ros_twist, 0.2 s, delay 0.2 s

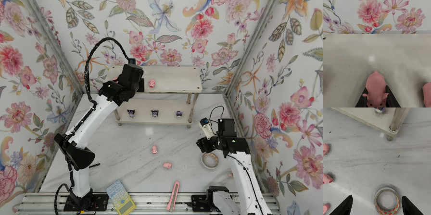R 244 -270 173, 50 24 -83, 42 -91 0, 71. L 471 72 367, 88 -2 -47, -2 -100 -1, 25. Camera -125 -57 876, 64 0 -77, 0 -100 0

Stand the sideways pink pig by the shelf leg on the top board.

right_twist: {linear: {x: -0.010, y: 0.058, z: -0.027}, angular: {x: -0.30, y: -0.03, z: 0.62}}
right_gripper: {position: 0.076}
left_twist: {linear: {x: -0.029, y: 0.001, z: 0.019}, angular: {x: 0.00, y: 0.05, z: 0.00}}
left_gripper: {position: 0.055}
